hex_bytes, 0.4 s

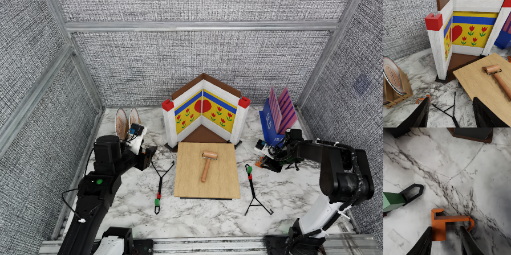R 333 846 506, -42 85 31, 54 -4 84, 36. L -158 607 433, 43 42 80, 88 1 -48, 56. Camera 873, 0 76 65, 100 0 0

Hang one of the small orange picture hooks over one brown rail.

7FB7F68018047EB7FFAC1800800800800800800694
